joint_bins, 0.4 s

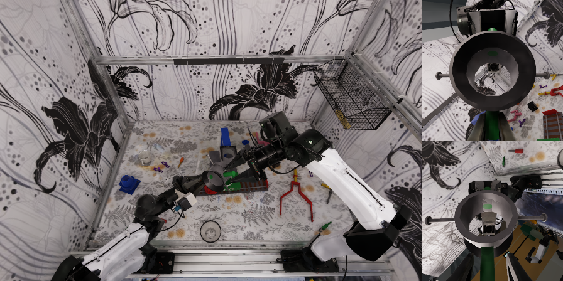R joints 38 84 98 -65 -55 84, 173 0 377, -22 87 -45, -55 -49 -68, 39. L joints -29 51 12 61 33 32, 195 83 309, 40 -87 29, -53 -48 -70, 14. Camera -129 58 897, 64 0 -77, -1 -100 -1

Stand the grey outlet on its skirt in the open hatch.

129 127 126 131 129 130 109 128 128 128 128 128 128 0
